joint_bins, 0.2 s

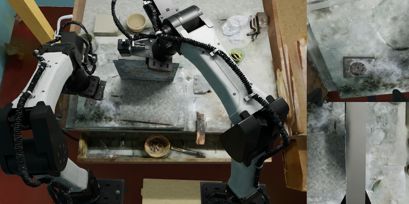R joints 33 117 119 -72 -11 -56, 371 48 210, 17 35 -92, 98 -1 18, 13. L joints 6 100 73 -63 0 15, 309 259 91, -1 -1 -100, -17 -98 1, 88. Camera 20 26 804, 35 2 -94, 3 -100 0

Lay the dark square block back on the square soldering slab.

140 103 82 162 146 135 0 128 131 117 141 128 124 234
